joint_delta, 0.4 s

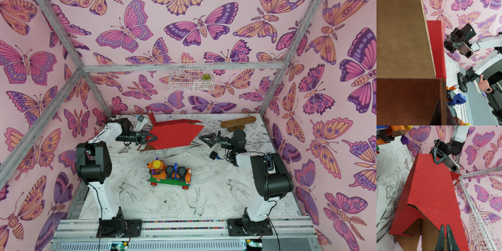R joints 8 100 43 61 -67 -77, 368 -93 224, 26 97 2, 16 -6 98, 4. L joints 2 117 91 -72 81 55, 378 151 215, 1 -99 -16, -73 -12 68, 3. Camera -107 -27 906, 63 0 -77, -1 -100 -1

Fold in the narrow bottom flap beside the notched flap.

R518401546265619535501 L500500500500500500497
